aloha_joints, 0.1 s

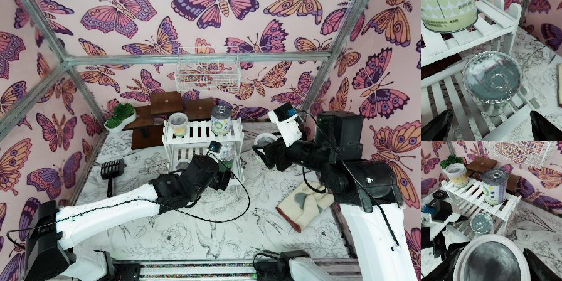R joints 6 63 90 -61 -26 -16, 269 -204 400, 70 51 -50, 59 -81 -1, 70. L joints -61 94 75 -15 -26 -15, 299 -74 240, 75 -44 -50, -51 -86 -1, 89. Camera -53 -51 802, 64 0 -77, -1 -100 -1
[-1.065, 1.635, 1.312, -0.265, -0.458, -0.268, 0.97, 0.098, 1.101, 1.568, -1.057, -0.453, -0.277, 0.76]

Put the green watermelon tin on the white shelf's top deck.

[-1.021, 1.736, 1.360, -0.199, -0.403, -0.232, 0.97, 0.098, 1.101, 1.568, -1.057, -0.453, -0.277, 0.70]
